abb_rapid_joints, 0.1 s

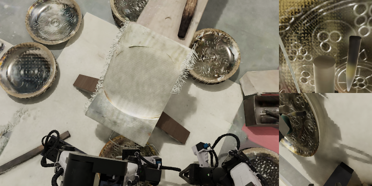R joints -22 108 41 -56 -20 -44, 141 -193 135, -34 51 -79, 17 -79 -59, 22. L joints -71 113 33 -13 -11 -10, 101 9 54, 17 11 -98, -86 -47 -20, 16. Camera 155 2 1039, 20 10 -98, 47 -88 0
T_ROB_R: MoveAbsJ [-22.0,108.0,41.1,-55.7,-20.4,-44.2], vmax, fine, tool0;
T_ROB_R: g_MoveTo 21.8;
T_ROB_L: MoveAbsJ [-70.9,112.9,33.1,-12.8,-11.5,-10.2], vmax, fine, tool0;
T_ROB_L: g_MoveTo 15.5;

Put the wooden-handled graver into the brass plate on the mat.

T_ROB_R: g_MoveTo 22.4;
T_ROB_L: MoveAbsJ [-70.6,112.7,32.7,-12.4,-11.5,-10.5], vmax, fine, tool0;
T_ROB_L: g_MoveTo 0.0;
